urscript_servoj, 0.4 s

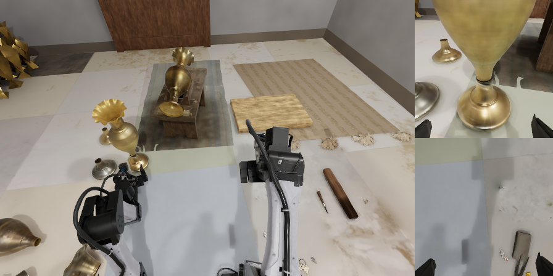R joints -14 76 99 -85 -6 -11, 267 -237 322, 48 0 -88, -2 -100 -1, 92. L joints 12 111 34 70 0 0, 458 289 120, 97 22 -12, 22 -98 0, 91. Camera -76 -66 891, 67 -2 -74, -6 -100 -4
servoj([-0.2427, 1.3315, 1.7319, -1.4922, -0.1041, -0.1835]) # right
rq_move(0) # right
servoj([0.2071, 1.9309, 0.5864, 1.2162, -0.0045, -0.0035]) # left
rq_move(2) # left

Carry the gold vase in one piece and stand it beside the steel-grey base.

halt
